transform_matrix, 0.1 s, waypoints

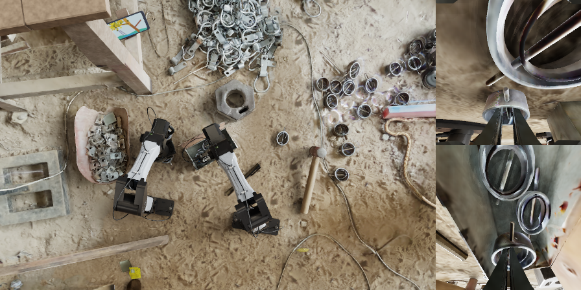R 291 -35 64, 10 -4 -99, 81 58 6, 5. L 220 196 12, -19 -13 -97, 52 -85 2, 16. Camera 215 -27 1444, 6 1 -100, 17 -99 0
right matrix: -0.577 0.810 0.101 0.291 0.811 0.583 -0.042 -0.035 -0.092 0.058 -0.994 0.064; gripper: 0.005
left matrix: 0.832 0.522 -0.187 0.220 0.505 -0.852 -0.134 0.196 -0.229 0.017 -0.973 0.012; gripper: 0.016

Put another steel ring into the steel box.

right matrix: -0.565 0.821 0.080 0.295 0.819 0.570 -0.068 -0.041 -0.102 0.027 -0.994 0.054; gripper: 0.000
left matrix: 0.830 0.524 -0.188 0.220 0.507 -0.851 -0.135 0.196 -0.231 0.016 -0.973 0.012; gripper: 0.017
